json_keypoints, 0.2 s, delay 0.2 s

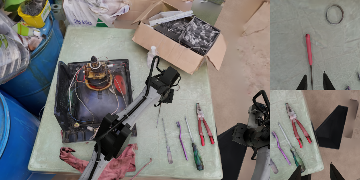R 247 -366 220, 37 -10 -92, -28 -96 -1, 41. L 455 -107 72, 29 -21 -93, -21 -97 16, 22. Camera 33 20 931, 47 1 -88, 4 -100 1
{"right": {"points": [202.6, -353.5, 331.0, 255.7, -336.4, 220.4, 238.4, -395.0, 219.9]}, "left": {"points": [419.8, -81.8, 183.6, 450.3, -127.6, 74.9, 459.0, -86.7, 68.3]}}

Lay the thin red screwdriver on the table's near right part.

{"right": {"points": [202.6, -353.5, 331.0, 255.7, -336.3, 220.4, 238.4, -395.1, 219.9]}, "left": {"points": [426.1, -81.5, 160.0, 457.4, -126.4, 51.1, 464.5, -86.2, 44.5]}}
